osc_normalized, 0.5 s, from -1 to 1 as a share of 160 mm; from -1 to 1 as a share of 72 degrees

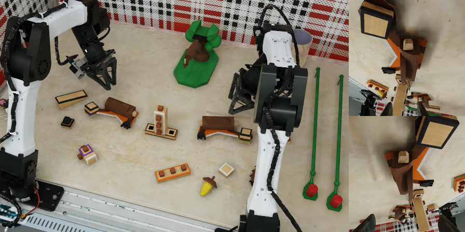R 373 -178 106, -25 45 -86, -97 -16 19, 70. L 347 188 108, -26 -45 -85, 96 -16 -21, 30. Camera -397 -216 952, 62 17 -77, 27 -96 0

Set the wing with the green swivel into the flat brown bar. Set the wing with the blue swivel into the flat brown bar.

[-0.029, 0.048, -0.081, 0.004, 0.005, 0.031, 0.37, -0.034, -0.040, -0.084, -0.001, 0.006, -0.005, 0.38]
